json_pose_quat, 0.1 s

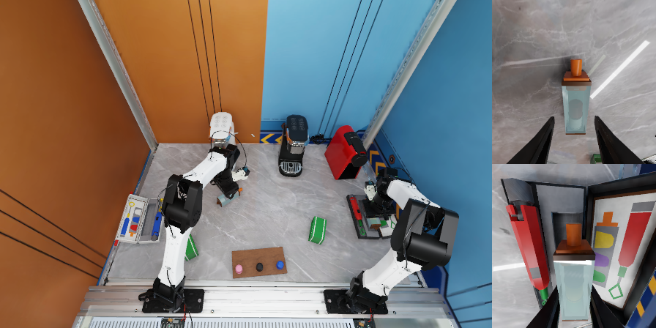R 296 -455 53, 5 -20 -98, -3 -98 20, 36. L 405 148 53, 1 -1 -100, -82 -58 0, 56. Camera -123 59 877, 64 1 -76, 1 -100 0
{"right": {"position": [0.296, -0.455, 0.053], "rotation": [0.100, 0.995, -0.012, 0.028], "gripper": 0.036}, "left": {"position": [0.405, 0.148, 0.053], "rotation": [0.004, 0.888, -0.460, 0.006], "gripper": 0.056}}

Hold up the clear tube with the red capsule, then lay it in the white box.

{"right": {"position": [0.299, -0.452, 0.048], "rotation": [0.094, 0.995, -0.013, 0.034], "gripper": 0.000}, "left": {"position": [0.403, 0.149, 0.042], "rotation": [0.004, 0.888, -0.460, 0.002], "gripper": 0.057}}
